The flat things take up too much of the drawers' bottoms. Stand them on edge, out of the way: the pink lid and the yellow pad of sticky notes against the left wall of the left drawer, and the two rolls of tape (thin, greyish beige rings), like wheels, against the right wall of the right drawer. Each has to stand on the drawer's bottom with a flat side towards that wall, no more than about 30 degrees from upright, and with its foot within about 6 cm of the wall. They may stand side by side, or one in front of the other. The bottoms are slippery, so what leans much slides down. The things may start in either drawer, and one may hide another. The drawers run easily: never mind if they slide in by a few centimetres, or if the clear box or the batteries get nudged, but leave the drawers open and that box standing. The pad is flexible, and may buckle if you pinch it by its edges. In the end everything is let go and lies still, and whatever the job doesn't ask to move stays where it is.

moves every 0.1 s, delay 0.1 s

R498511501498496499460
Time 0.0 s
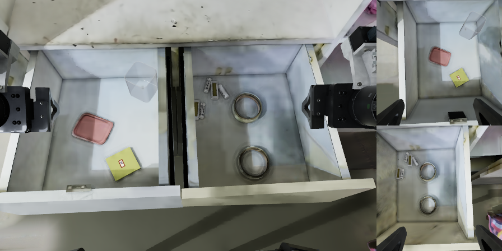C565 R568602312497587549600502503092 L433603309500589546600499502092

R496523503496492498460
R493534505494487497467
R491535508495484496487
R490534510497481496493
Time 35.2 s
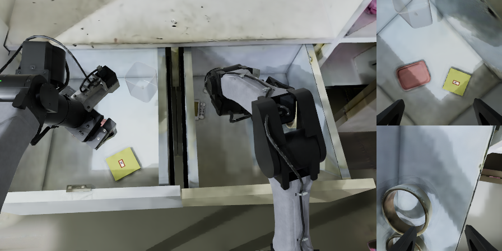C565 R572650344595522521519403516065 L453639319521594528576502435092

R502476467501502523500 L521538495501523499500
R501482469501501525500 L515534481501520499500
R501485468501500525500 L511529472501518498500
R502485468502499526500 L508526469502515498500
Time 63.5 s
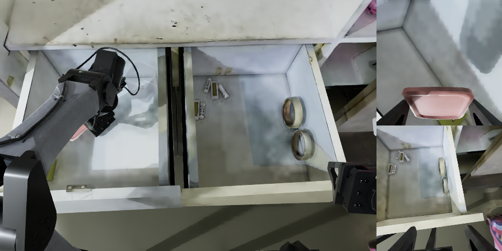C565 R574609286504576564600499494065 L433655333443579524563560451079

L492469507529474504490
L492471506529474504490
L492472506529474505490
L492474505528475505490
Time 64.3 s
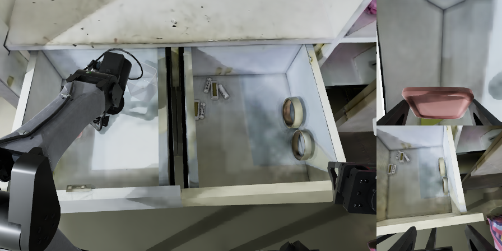C565 R574609286504576564600499494065 L430652334430568523571570512079

L492474505527476506490
L492474503527477506490
L491475503527477506490
L491475502526477507490
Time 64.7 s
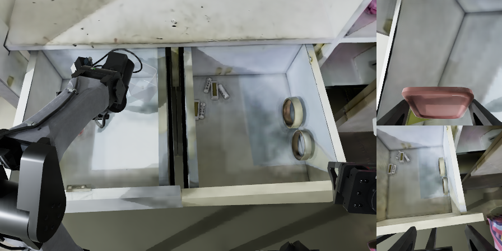C565 R574609286504576564600499494065 L428651334424563518564565541079

L490476502526477507490
L489476502526477507490
L488477500526478508490
L486477500527478508490
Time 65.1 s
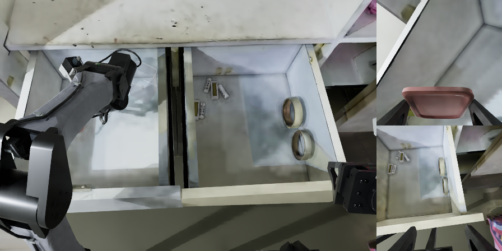C565 R574609286504576564600499494065 L426651335420559513552555565079

L486479499526478508490
L484479499526478508490
L482480499526478508490
L481480498526478508490
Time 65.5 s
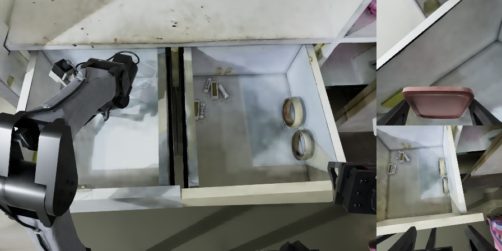C565 R574609286504576564600499494065 L424652335417556508535540585079

L480482499525478509490
L480483499525479509490
L477489499523480509490
L475492498521482508490
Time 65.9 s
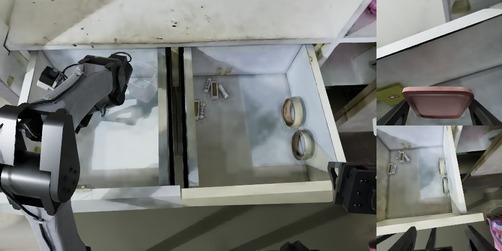C565 R574609286504576564600499494065 L419653334415553500513521597079

L478491500517486508490
L481491502513491508490
L485491504510495508490
L487492505507497508490
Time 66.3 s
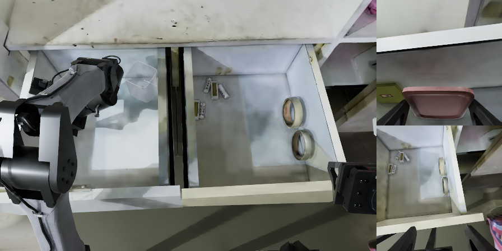C565 R574609286504576564600499494065 L414656333415553494498508600079

L487493503505498507490
L487494502504499507490
L487493502504500507490
L488493503503500507490
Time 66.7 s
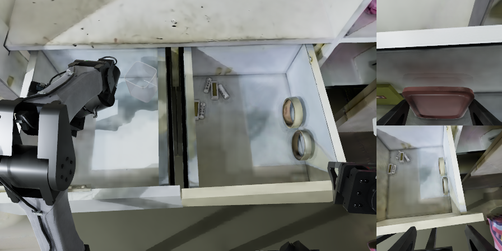C565 R574609286504576564600499494065 L412659333415553493495505600079

L488491504503500507490
L490488504502500507490
L491489503501501507490
L493489503501501507490
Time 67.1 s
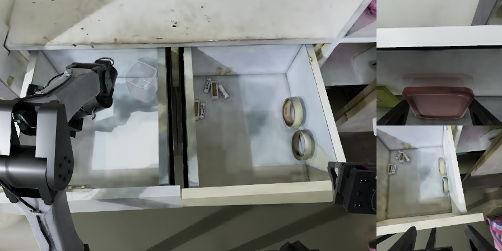C565 R574609286504576564600499494065 L410660333415552494494502600079

L493489503501501507490
L494489502500501506490
L494489502500501506490
L495489502500501505490
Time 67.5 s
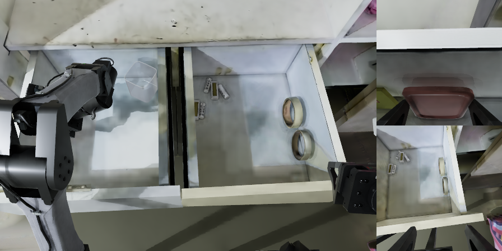C565 R574609286504576564600499494065 L410660333414551494494501600079

L496491501500501504490
L497493501
L499495501
L500496501
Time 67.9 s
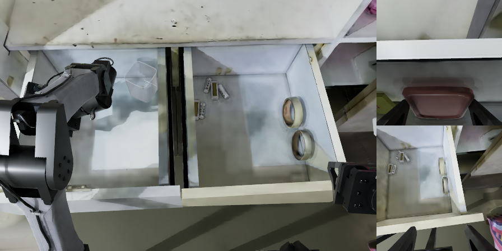C565 R574609286504576564600499494065 L408658333412548495495501600079

L500497501
L500498500
L501498500
L501498500
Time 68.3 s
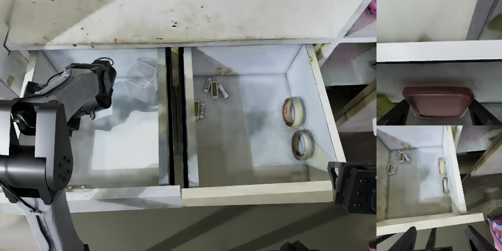C565 R574609286504576564600499494065 L408658333412547495495502600079

L501498500
L501498500
L501498500
hold
L500498500
L500498500
L499501501
L498504501
L498504501
L498504501
L498504500
L499504500
L499504500
